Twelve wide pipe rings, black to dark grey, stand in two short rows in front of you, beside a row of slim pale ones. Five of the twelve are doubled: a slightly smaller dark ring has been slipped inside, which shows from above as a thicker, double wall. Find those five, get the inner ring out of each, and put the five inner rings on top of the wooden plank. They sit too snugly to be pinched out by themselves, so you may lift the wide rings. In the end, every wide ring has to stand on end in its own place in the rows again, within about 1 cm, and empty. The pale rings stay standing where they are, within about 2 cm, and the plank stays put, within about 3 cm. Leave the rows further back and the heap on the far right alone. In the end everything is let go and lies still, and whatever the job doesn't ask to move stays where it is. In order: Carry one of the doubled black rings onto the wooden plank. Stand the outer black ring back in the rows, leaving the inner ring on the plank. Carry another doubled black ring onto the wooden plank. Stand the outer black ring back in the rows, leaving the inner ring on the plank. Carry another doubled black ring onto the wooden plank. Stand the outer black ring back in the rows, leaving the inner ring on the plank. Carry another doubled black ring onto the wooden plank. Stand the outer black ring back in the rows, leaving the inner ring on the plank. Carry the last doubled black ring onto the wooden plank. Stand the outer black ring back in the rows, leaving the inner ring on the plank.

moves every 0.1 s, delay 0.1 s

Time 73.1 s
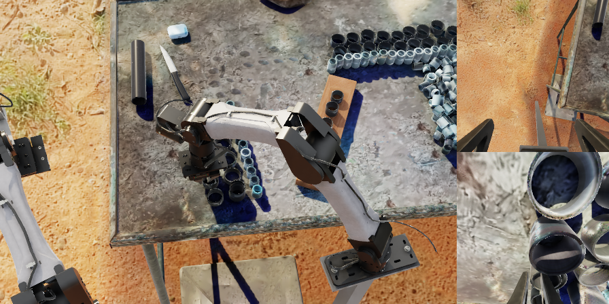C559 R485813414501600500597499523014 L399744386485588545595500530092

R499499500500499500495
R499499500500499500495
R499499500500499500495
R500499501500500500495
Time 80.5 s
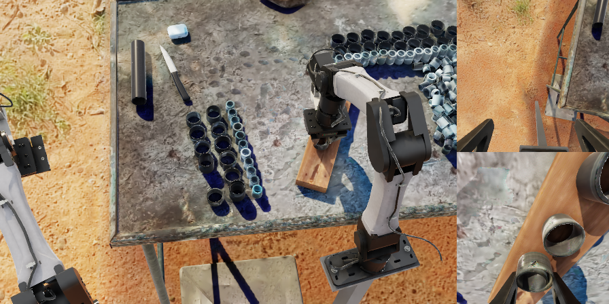C559 R557808437501600499599499511037 L399744386485588545595500530092

R500499501500500500494
R500499501500500500494
R500493499502500500494
R500487497503500501504
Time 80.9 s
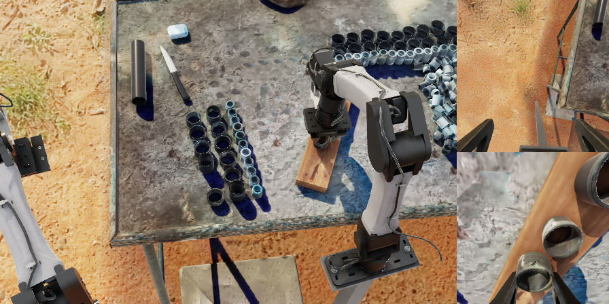C559 R557807437500600500599500511037 L399744386485588545595500530092

R501476497506500502500
R501464496510500503500
R492460493511500503500
R483463488510499503500
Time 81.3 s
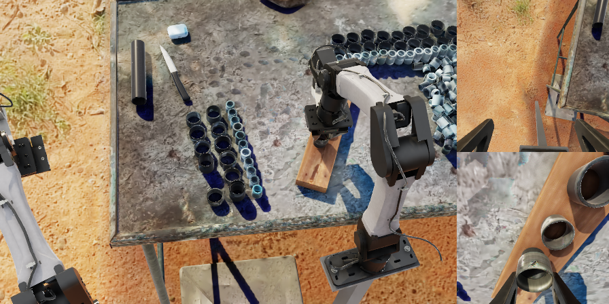C559 R557802438499600506599500511037 L399744386485588545595500530092

R464477481505498503500
R447486476502498503500
R437491473500500503500
R434492474499502504500
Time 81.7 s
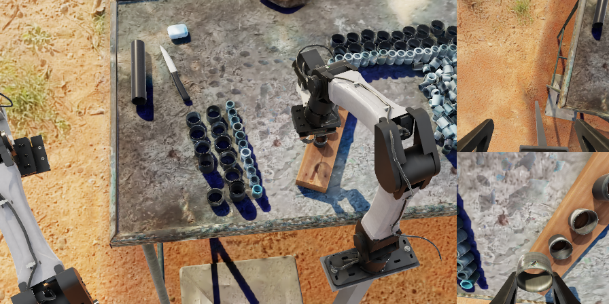C559 R547796434496599512598502517037 L399744386485588545595500530092

R434496476498503503500
R435502476497504502500
R436506474496504501500
R436506474496504501500
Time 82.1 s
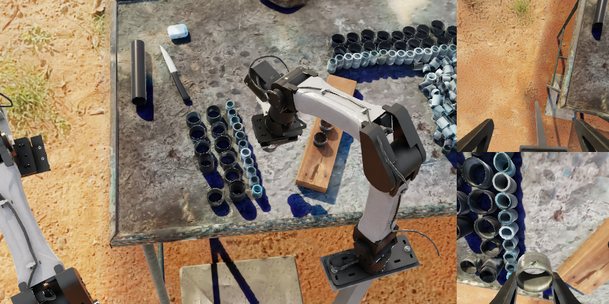C559 R521795426491599511597506524037 L399744386485588545595500530092

R436506475496504501500
R437507475496504500500
R446509476496504499500
R454511477496503498500
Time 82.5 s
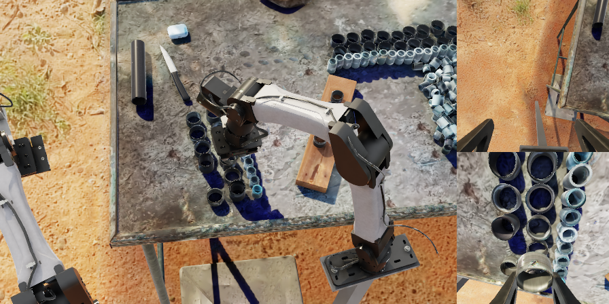C559 R498797420489599508596508527037 L399744386485588545595500530092

R473514482495504496500
R487517487495504495500
R499513490496504495500
R502508491497504496500
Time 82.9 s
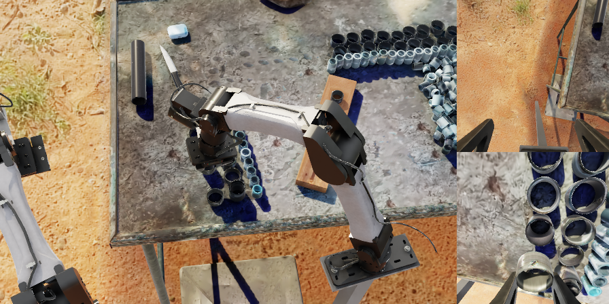C559 R487801416490599506596508527037 L399744386485588545595500530092

R502502494498503498500
R502501494498503499500
R502501494498503498500
R502501494498503498500
